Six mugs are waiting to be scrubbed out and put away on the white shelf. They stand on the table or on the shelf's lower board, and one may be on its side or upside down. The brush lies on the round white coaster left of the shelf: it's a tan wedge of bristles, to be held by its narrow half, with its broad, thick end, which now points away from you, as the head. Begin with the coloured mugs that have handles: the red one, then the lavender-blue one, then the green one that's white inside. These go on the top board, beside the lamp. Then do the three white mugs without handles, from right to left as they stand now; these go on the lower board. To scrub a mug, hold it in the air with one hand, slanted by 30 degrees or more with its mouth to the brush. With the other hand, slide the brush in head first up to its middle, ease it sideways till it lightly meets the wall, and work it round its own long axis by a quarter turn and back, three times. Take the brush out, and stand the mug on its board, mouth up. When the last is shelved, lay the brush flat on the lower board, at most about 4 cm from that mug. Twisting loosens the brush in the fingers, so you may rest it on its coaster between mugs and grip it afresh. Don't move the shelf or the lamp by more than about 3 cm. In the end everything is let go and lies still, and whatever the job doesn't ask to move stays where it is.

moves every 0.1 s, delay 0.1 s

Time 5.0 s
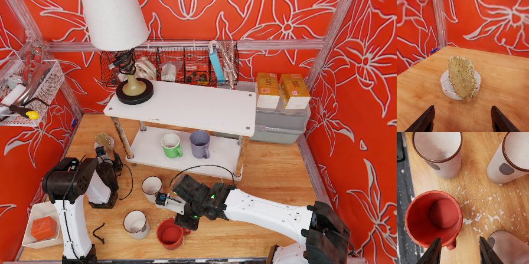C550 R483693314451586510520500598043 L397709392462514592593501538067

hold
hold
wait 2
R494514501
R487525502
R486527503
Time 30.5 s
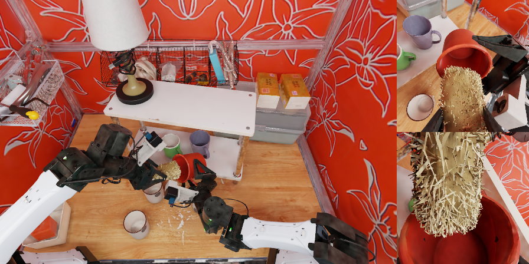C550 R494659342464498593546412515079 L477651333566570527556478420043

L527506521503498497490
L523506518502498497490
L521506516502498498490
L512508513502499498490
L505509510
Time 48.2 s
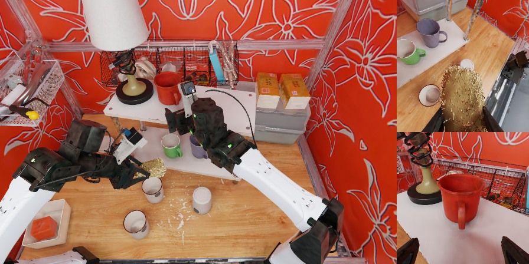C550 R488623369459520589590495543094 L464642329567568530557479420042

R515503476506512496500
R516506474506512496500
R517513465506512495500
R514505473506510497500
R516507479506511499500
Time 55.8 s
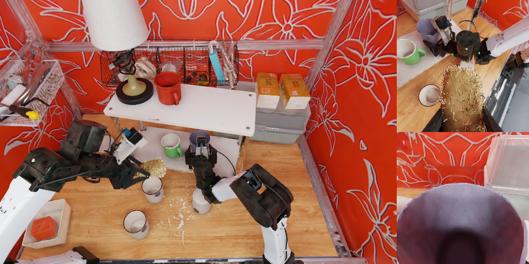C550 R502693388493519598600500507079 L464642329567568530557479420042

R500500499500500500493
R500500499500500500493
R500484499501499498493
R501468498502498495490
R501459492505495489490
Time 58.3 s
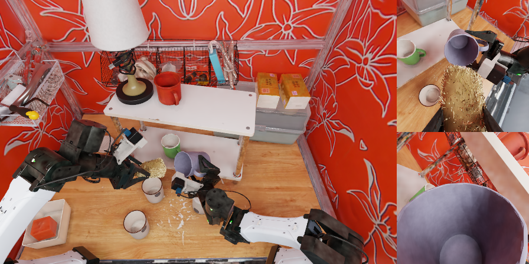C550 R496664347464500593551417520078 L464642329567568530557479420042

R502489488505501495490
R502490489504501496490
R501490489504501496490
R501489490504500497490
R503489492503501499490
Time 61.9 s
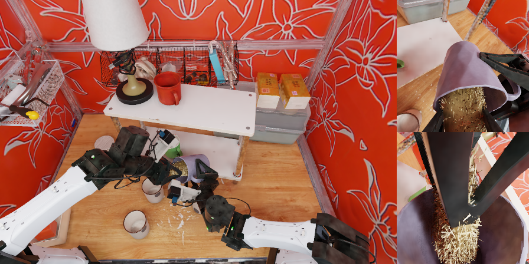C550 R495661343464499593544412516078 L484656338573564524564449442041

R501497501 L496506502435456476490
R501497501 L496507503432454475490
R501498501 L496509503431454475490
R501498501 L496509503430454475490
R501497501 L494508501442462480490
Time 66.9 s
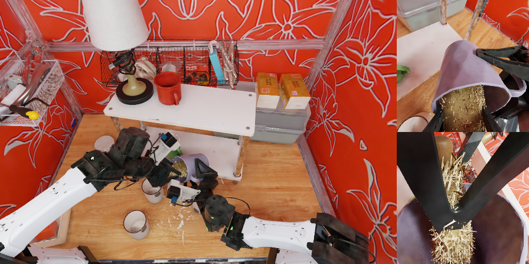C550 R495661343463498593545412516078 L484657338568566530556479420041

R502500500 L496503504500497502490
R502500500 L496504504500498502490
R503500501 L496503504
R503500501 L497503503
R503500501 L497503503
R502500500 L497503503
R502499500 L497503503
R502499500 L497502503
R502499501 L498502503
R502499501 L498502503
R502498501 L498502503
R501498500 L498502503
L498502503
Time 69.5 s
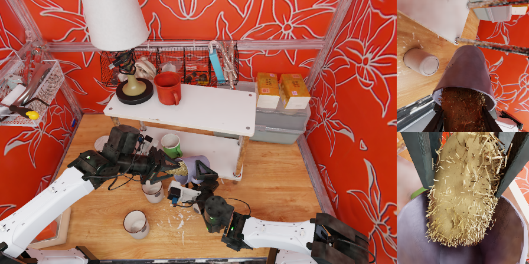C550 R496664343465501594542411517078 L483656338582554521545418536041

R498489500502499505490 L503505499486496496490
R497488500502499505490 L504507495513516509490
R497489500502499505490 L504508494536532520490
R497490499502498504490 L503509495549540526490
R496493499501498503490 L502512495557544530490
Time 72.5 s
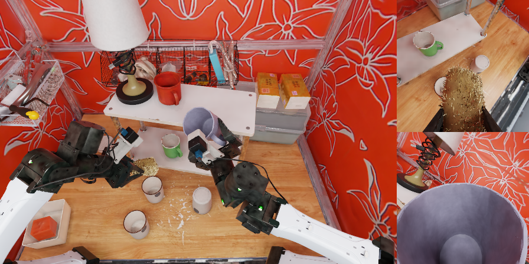C550 R507610346471483594584447516078 L459643332557572539566487426040

R471520537481486498490 L516492488496509491490
R472524540480487499490 L512495490496508493490
R472528542479486500490 L509498492496506495490
R472529543478485502490 L506500494496504496490
R474532543478486502490 L504501496497503498490
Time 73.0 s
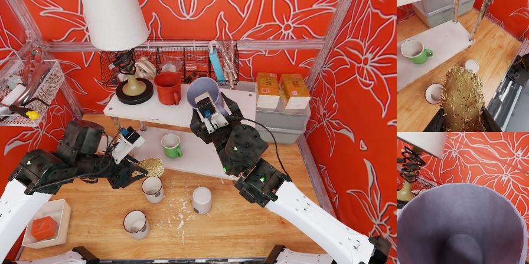C550 R508601361470488595589461523078 L463641329565568534560482422040

R475536544476485503490 L502502498
R475540545475485504490 L500502500
R476542538476486503490 L499502500
R477549537474486505490 L498501500
R477553535472486506490 L498501500
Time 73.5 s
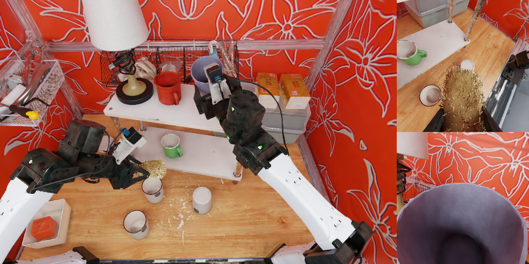C550 R508600378465497594592480533078 L464641329567567531557480421040

R479551530475487504490 L498501500
R478557523474487504490 L498501500
R478561516474487503490 L498501500
R479559514475488503490 L498501500
R481557511479490501490 L498501501
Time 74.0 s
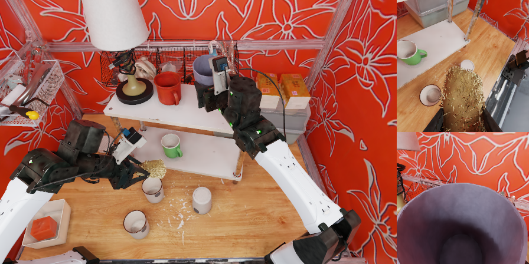C550 R508605384460506592591495540078 L464641329567568531558479421040

R481555508482491498490
R481554506485492496490
R482556506486492495490
R483556506486493495490
R484551504488493496490
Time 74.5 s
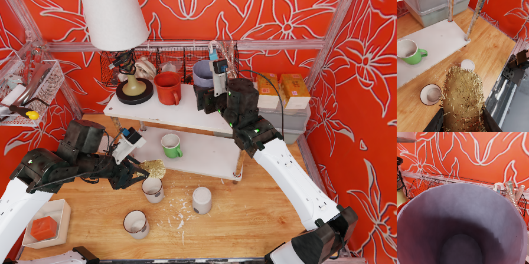C550 R507611385459511590591499542078 L463641329567568531558479421040

R485545503489493496490
R486542502490493496490
R486537501490493496490
R486534500491493496490
R487533500490493496490
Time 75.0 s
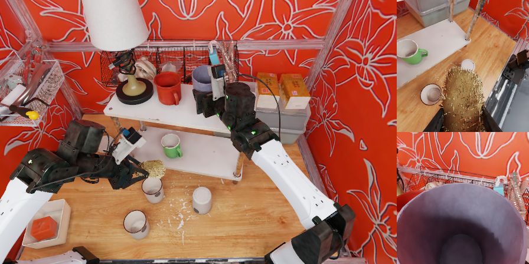C550 R507614386459511590591499542078 L463641329566568532558480421040

R487534500490493496490
R487534500490493496490
R488533500490493496490
R490528501491495497490
R493521502494497498490
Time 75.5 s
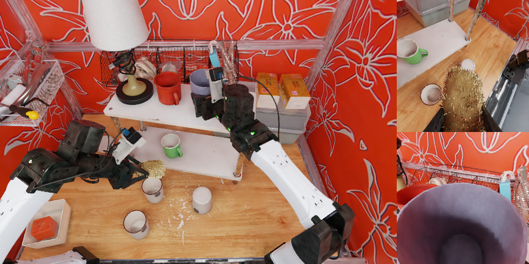C550 R504619385454517587589500546078 L463641329566568531558480421040

R496515503496499498490
R498509503
R499503502
hold
hold
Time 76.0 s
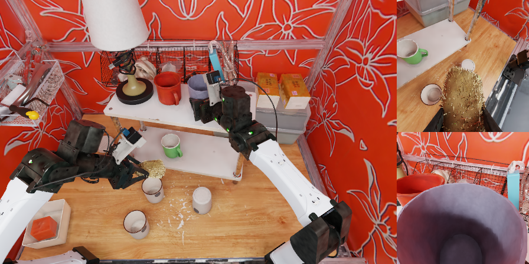C550 R504622386453520586588500547078 L463641329566568531558480421040

R500501501500500500517
R500501501500500500517
R500500501500500500512
hold
R501498499
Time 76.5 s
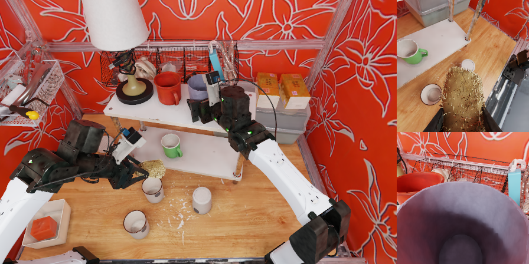C550 R503623386453521586588500547094 L463641329566568531558480421040

R501497499
R501479499
R501460499
R501441499
R502436497
R504451491498504501500
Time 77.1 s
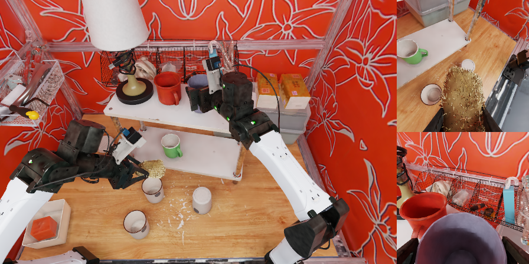C550 R503600386453513587588501547094 L463641329566568531558480421040

R505470488496509502500
R507501477493514504500
R506516468492516506500
R510520467493516506500
R516512464496516508500
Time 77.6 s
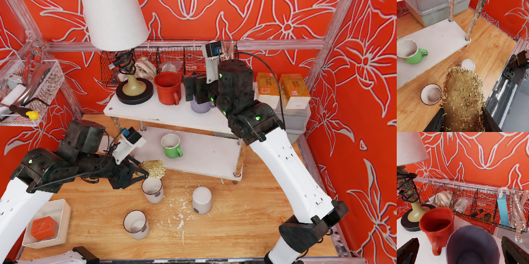C550 R501601377462518591593507537094 L463641329566568531558480421040

R520508464499516510500
R518513462499515510500
R515507474501512509500
R512510479501511509500
R510517480500510509500
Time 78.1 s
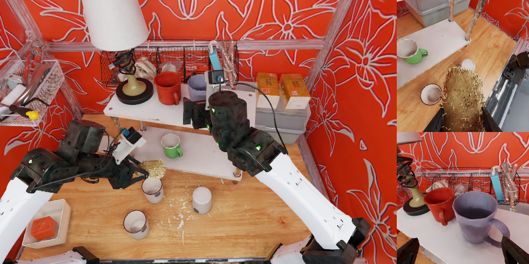C550 R504609365472519594596515526094 L463641329566568531558480421040

R506527475499509509500
R506516480500507508500
R507514483501507509500
R507517483501507510500
R504528479499506510500
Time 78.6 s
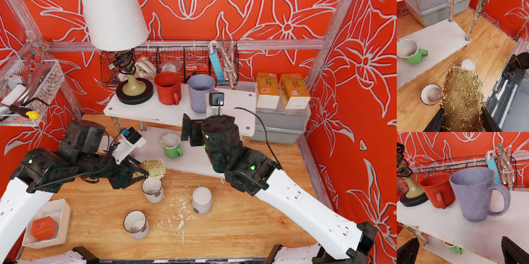C550 R503620358475521595596521521094 L463641329566568531558480421040

R505519484500505508500
R504518488500505508500
R504521488501505509500
R502530485500504509500
R502522488500504507500
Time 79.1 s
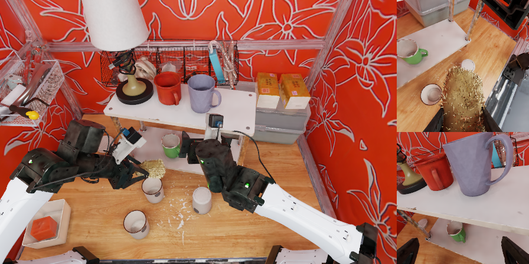C550 R501634352476523594595527518094 L463641329566568531558480421040

R501520492501504507500
R500522494502503507500
R499533493501502505500
R500524494501501504500
R498520497502500504500
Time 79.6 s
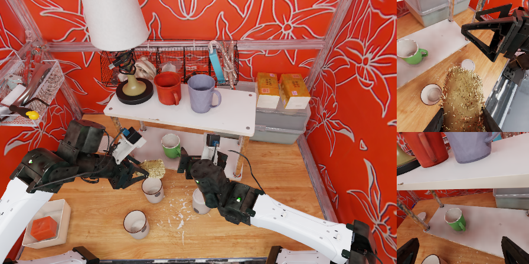C550 R499649349476526593594529517094 L463641329566568531558480421040

R496521500503500504500
R493532501503499502500
R493526501
R490526505502496499500
R488525508503494499500
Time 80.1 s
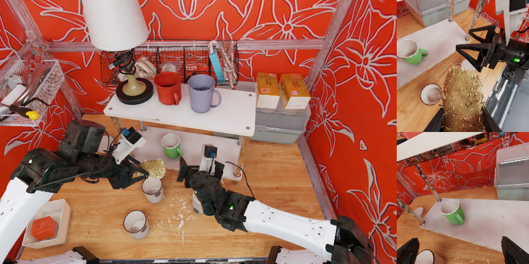C550 R497660350474525593594530518094 L463641329566568531558480421040

R486533510504493497500
R490527508503495496500
R489524512505493496500
R488519516506492496500
R486527520507491494500
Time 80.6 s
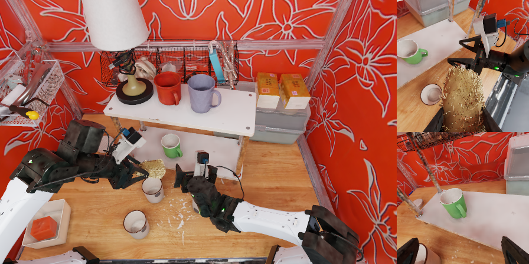C550 R493673354469524592593525525094 L463641329566568531558480421040

R489522514506492494500
R487518516508490494500
R485512519510489495500
R485515523510489494500
R486514518508490494500
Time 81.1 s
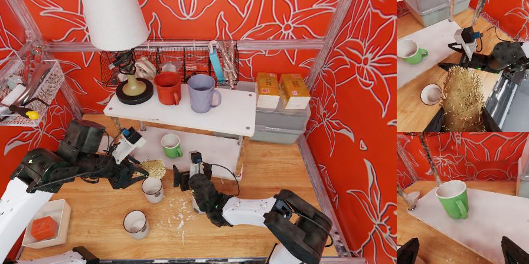C550 R488686362462524589592514536094 L463641329566568531558480421040

R486503515509490496500
R486494515510491498500
R487492515510492498500
R488492514509493498500
R490492512508494499500
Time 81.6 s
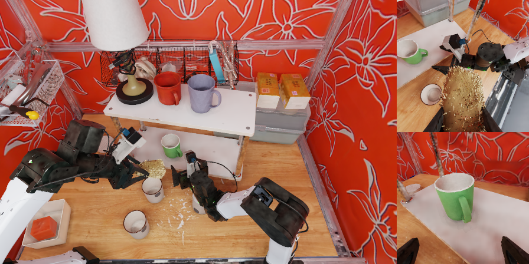C550 R485691368454520587589506545094 L463641329566568532558480421040

R491493511507495499500
R492494510507496499500
R493495509506496498500
R494496510506496498500
R495495508505497499500
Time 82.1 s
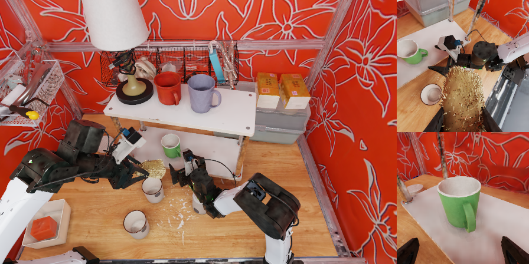C550 R483692370451518585587503550094 L463641329566568532558480421040

R496494506504498499500
R497494503503499500500
R498494503503499500500
R499494503503500500500
R499495503
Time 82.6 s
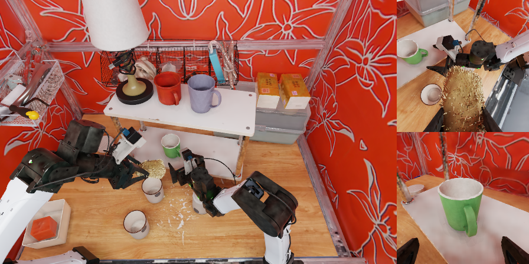C550 R482691371449516585586501551094 L463641329566568532558480421040

R499496503
R500498502
hold
hold
hold
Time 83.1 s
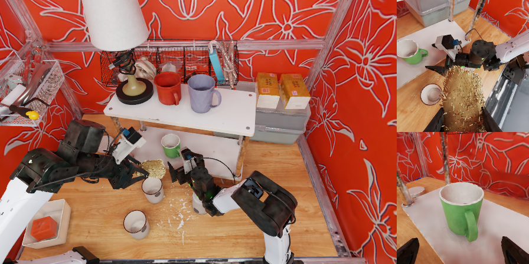C550 R481690372449514585586500551094 L463641329566568532558480421040

hold
R493503512500499500500
R486505524500498500500
R482506531500497500500
R481507530499496500500
R483508523498495499500
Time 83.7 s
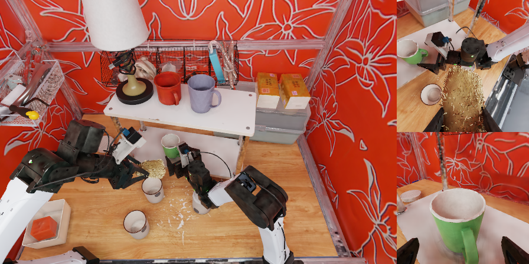C550 R477691383449512585586501552094 L463641329566568532558480421040

R483509519498495498500
R486510514497496497500
R488511511497497497500
R492511507497498497500
R495510505497498498500
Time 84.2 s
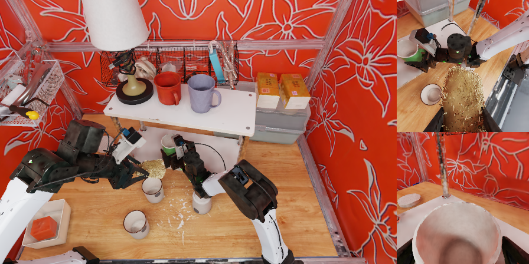C550 R472692389446512583584501554094 L463641329566568532558480421040

R497510503497498498500
R498508502498499498500
R498507500498499498493
R498506499498499498493
R498506499498499498486
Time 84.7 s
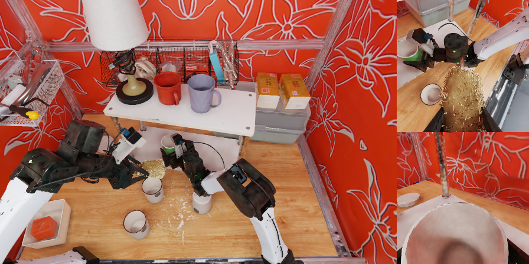C550 R472692390446513583584501555085 L463641329566568532558480421040

R498506499498499498486
R499505499498499499486
R499504499499500499486
R500504499499500499486
R500504499499500499493
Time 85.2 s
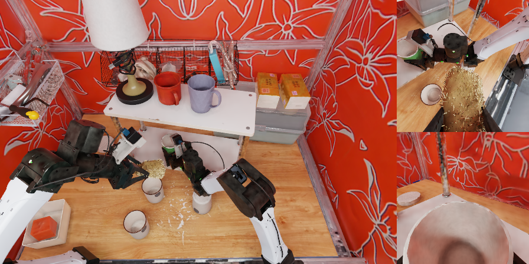C550 R471693390445513583583500555074 L463641329566568532558480421040

R500504499499500499493
R500487498501500498493
R501470497503500496490
R507460488509499491490
R513450480515499487490
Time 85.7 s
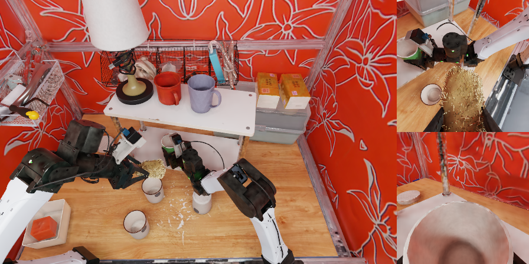C550 R472691389445517582583494556074 L463641329566568532558480421040

R520447471519499487490
R523449466521500487490
R519458470518500491490
R519461469519501491490
R521460468520501492490
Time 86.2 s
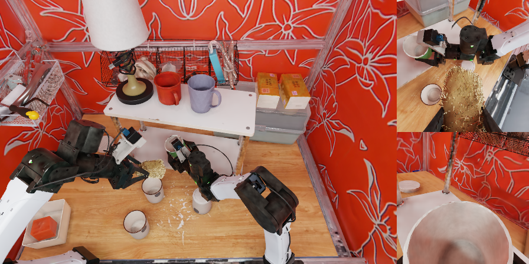C550 R479683379446515583578472556074 L463641329566568532558480421040

R522459468519502493490
R522454466521502494490
R523453465522502494490
R522459467520502495490
R522460466520503493490
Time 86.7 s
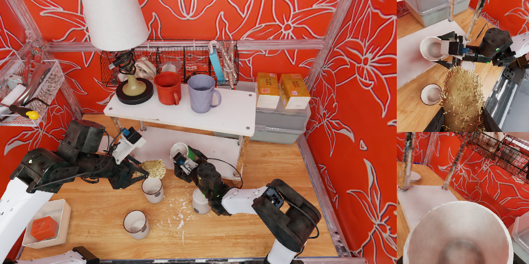C550 R487677365447511584569448550074 L463641329566568532558480421040

R522460464521505492490
R519464469518504494490
R518464469519506493490
R518466472518507492490
R516471476516506494490
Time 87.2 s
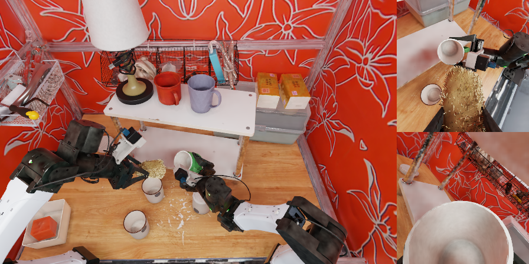C550 R491671352449504586560430539074 L463641329566568532558480421040

R514469477516508492490
R511469477516510489490
R506467475515511486490
R505466478515513484490
R508472489511512489490
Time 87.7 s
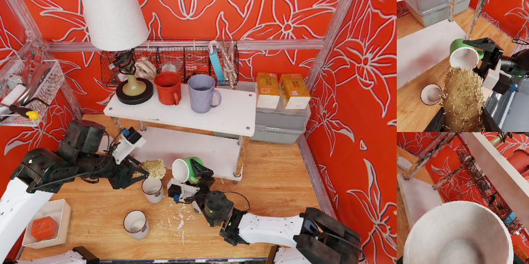C550 R490665344453500588548416525074 L463641329566568532558480421040

R509475496508510496490
R512479500505507501490
R510480500504505504490
R507479499503503506490
R507478498503502507490
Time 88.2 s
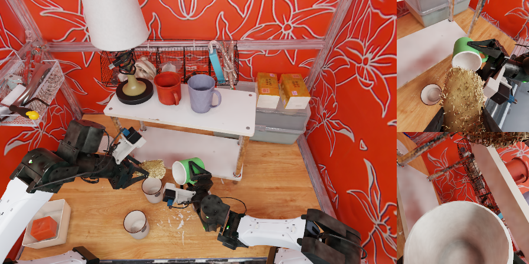C550 R491664343459500591540410518074 L463641329566568532558480421040

R505479498503501507490
R502485498502500505490
R500493499501500503490
R499498499
hold
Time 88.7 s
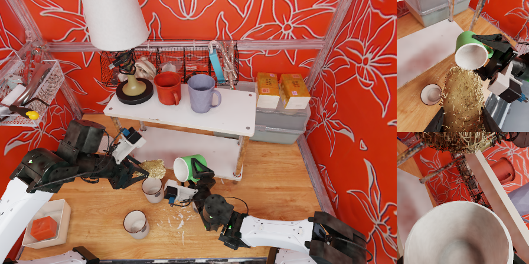C550 R492659343461496592545412515074 L463641329566568532558480421040

hold
hold
hold
hold
R499502500
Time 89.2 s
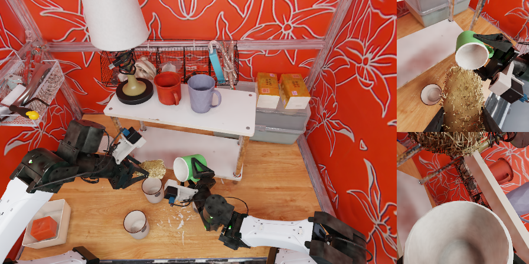C550 R492658343461495592546413515074 L463641329566568532558480421040

R499502500 L514505502500502496490
R499502500 L528510504499504493490
R499502500 L536515508498504492490
R500502500 L539515511498504492490
R500502500 L535512516499502494490
L532511517500501495490
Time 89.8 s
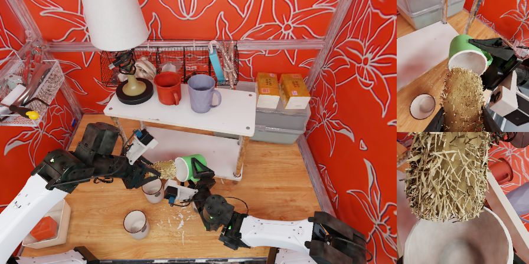C550 R492658343460495592546413515074 L473647332571565528554476419040

L528510515501500496490
L525511514
R497500499 L523513516
R498500499 L520512516
L510512513
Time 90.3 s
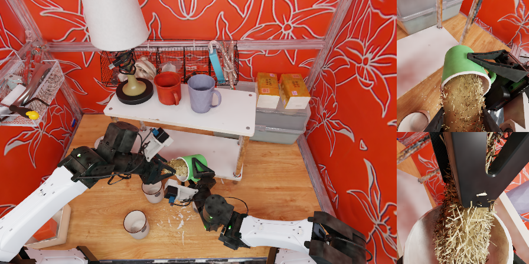C550 R493658343461495592546413515074 L483652337573563526552473419040

L502512510
L498510507
L496509506
L493509505
L492508504483486495490
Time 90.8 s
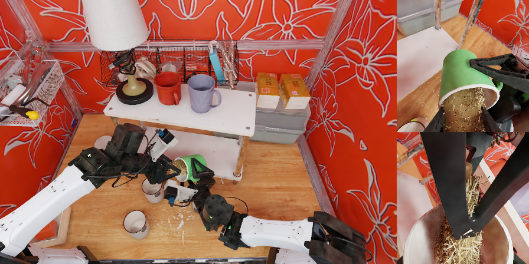C550 R492659342460496592546412516074 L484655338575561525551472419040

L493507503465475489490
L494506502449465483490
L494507502439459480490
L495508503434456479490
L495510503430455479490
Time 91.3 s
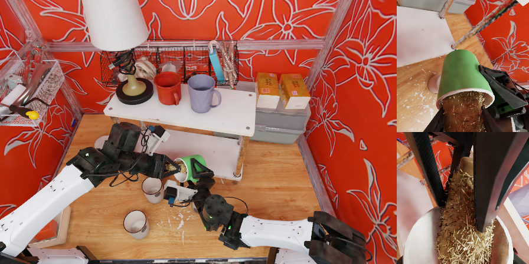C550 R492659342459496591545412516074 L484653338580557520560429463040

L496509503429454478490
L496507503429454478490
R502499501 L496506502442462482490
R502499501 L495506500454470487490
R502499501 L495508499488492500490
